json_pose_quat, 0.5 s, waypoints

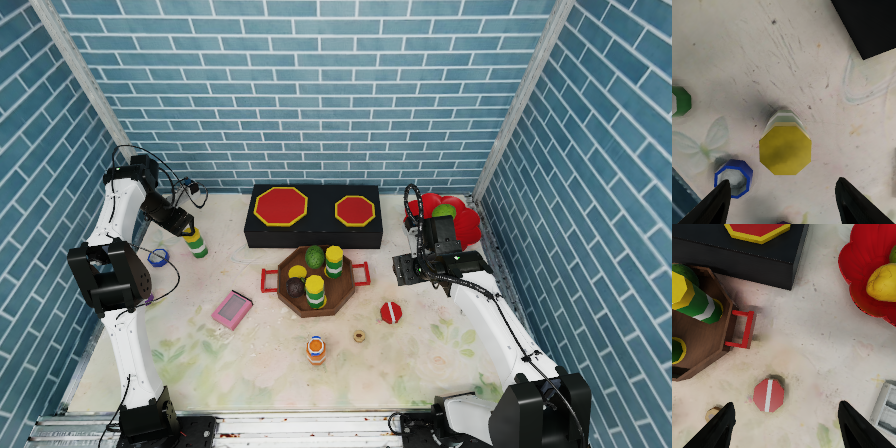R 325 -246 192, 55 15 -82, 25 -97 -1, 71. L 493 371 141, 23 -15 -96, -54 -84 0, 72. Camera -120 -52 890, 64 -2 -77, -1 -100 1
{"right": {"position": [0.325, -0.246, 0.192], "rotation": [0.041, -0.947, -0.118, -0.296], "gripper": 0.071}, "left": {"position": [0.493, 0.371, 0.141], "rotation": [0.039, 0.950, -0.281, 0.133], "gripper": 0.072}}

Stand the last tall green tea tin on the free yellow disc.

{"right": {"gripper": 0.072}, "left": {"position": [0.493, 0.372, 0.135], "rotation": [0.039, 0.951, -0.280, 0.124]}}
